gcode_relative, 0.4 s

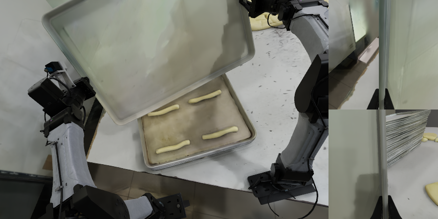R 576 -313 330, 89 39 -23, 37 -92 -13, 8. L 464 326 324, 93 -8 -35, -3 -99 15, 8. Camera 1 22 732, 50 10 -86, -22 -95 -24

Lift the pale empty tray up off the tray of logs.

T1 G91 G1 X37.8 Y3.3 Z8.3 A3.1 B-13.8 C2.2 S0.0
T2 G91 G1 X8.2 Y-3.3 Z4.5 A2.6 B-12.2 C1.5 S0.0
